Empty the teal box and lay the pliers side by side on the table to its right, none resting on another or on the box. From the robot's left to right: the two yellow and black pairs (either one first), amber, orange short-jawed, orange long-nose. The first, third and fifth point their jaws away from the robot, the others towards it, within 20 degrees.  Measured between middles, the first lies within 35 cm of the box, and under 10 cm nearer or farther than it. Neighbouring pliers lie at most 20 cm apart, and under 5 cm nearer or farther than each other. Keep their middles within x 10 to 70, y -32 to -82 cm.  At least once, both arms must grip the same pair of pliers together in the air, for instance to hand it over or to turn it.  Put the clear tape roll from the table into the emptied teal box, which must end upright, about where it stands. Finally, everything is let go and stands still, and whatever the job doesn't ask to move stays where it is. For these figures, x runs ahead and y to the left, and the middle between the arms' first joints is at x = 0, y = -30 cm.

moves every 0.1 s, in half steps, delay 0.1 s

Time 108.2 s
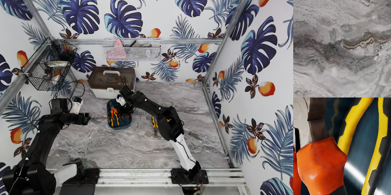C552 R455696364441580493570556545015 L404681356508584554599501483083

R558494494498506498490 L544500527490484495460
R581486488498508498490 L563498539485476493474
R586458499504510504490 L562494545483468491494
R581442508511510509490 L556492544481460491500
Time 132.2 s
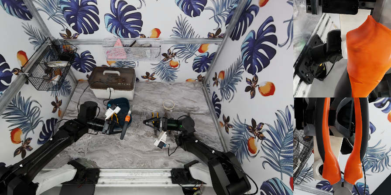C552 R497645328401483501514415449092 L476652320596525487516412455014

R440484525496512498500
R442486525498510498500
R445486520500508498500
R463488517500506500500
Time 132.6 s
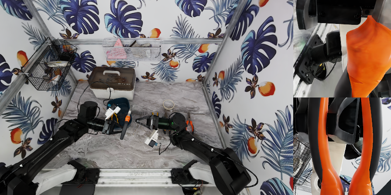C552 R487644330401484504512414450092 L476652320596525487516412455014

R469486512
R471482508
R474480504
R476478504
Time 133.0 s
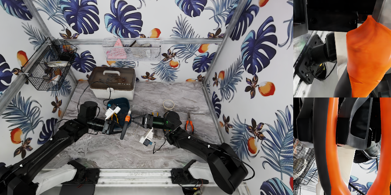C552 R482644331401485506510413452092 L476652320596525487516412455014

R478480504
R482480501
R482480501
R482480501
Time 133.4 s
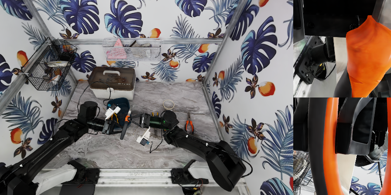C552 R479644332401485507510413452092 L476652320596525487516412455014

R484480499
R486478495506498504500
R487476491508496503500
R489476493508496503500
